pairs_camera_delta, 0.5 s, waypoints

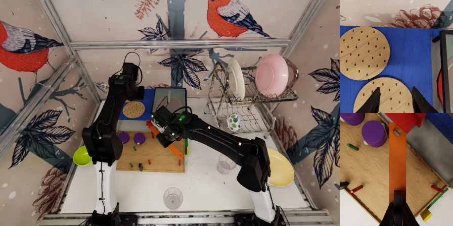R -25 126 732, -27 36 89, 74 -52 43, 10. L -177 -91 826, 0 11 99, 100 1 0, 44. Camera 797, -1 -64 -77

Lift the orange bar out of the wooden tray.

R: position x=+148 y=+45 z=-37 rotation rx=-8.4 ry=+14.4 rz=+18.2 grip=-10 | L: grip=+1
